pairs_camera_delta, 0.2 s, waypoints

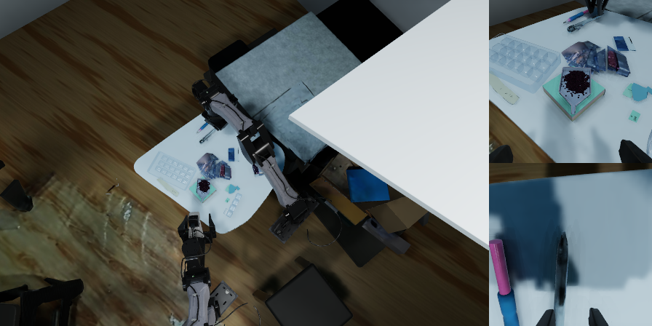R -108 -153 1440, 3 32 95, 77 60 -22, 26. L -166 198 1259, -5 -74 67, 100 -6 1, 80. Camera 1368, 0 -29 -96

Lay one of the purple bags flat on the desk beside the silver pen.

R: position x=+49 y=+39 z=-59 rotation rx=+0.5 ry=-5.0 rz=-14.6 grip=+40 | L: position x=+0 y=+0 z=+0 rotation rx=-0.1 ry=+0.0 rz=+0.0 grip=+1
